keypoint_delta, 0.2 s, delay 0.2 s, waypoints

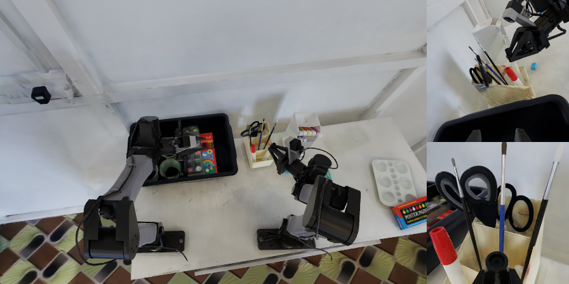R 215 778 402, -61 14 78, 79 11 60, 18. L -49 686 375, 96 21 19, 10 39 -92, 30. Camera 900, -1 87 49, 100 2 0

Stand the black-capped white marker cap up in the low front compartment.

R498505496489502491512506508 L500500500500499504501502495
